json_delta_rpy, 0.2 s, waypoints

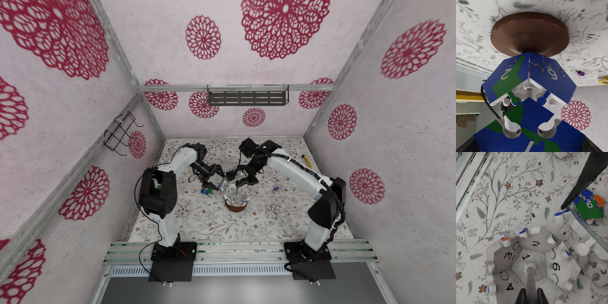R 241 10 196, -23 49 -84, 91 42 0, 10. L 280 98 148, -32 -71 -63, 92 -40 0, 79. Camera -56 59 799, 64 0 -77, 0 -100 0

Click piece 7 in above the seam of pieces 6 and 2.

{"right": {"position": {"x": 4.9, "y": -6.7, "z": -11.8}, "rotation": {"roll": -2.4, "pitch": 0.9, "yaw": 0.0}, "grip": 0.00}, "left": {"position": {"x": -0.1, "y": 0.1, "z": -0.1}, "rotation": {"roll": 0.1, "pitch": 0.0, "yaw": 0.0}, "grip": 0.40}}
